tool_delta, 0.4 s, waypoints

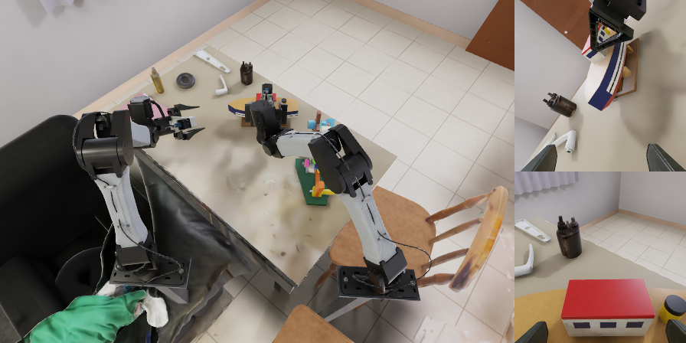R 26 754 738, 2 26 97, 100 0 -2, 91. L -199 757 679, 87 20 46, 19 72 -67, 69. Camera 857, 0 85 53, 100 1 0

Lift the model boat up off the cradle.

R500499515500500500501 L500500500500500500501
